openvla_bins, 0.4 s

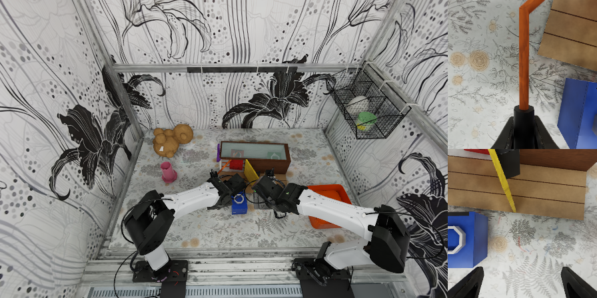R 181 208 848, -2 18 98, 100 -3 2, 85. L -30 226 886, -12 31 94, 97 -15 17, 17. Camera 908, 0 -64 -77

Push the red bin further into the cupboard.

128 128 128 128 128 128 245 128 128 128 128 128 128 0
